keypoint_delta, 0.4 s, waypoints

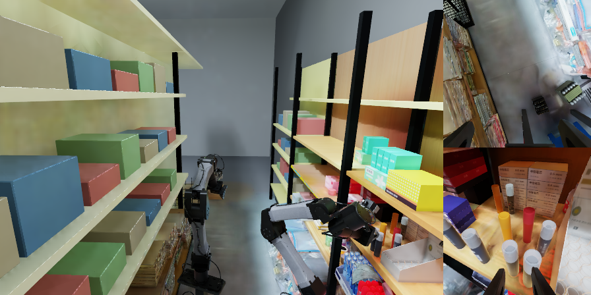R 540 482 777, 88 33 35, 36 3 -93, 30. L -36 531 1214, 16 88 44, 93 1 -37, 92. Camera 574, 0 21 98, 100 0 0

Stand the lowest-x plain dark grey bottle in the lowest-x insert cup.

R514506499507503489503501478 L500500500
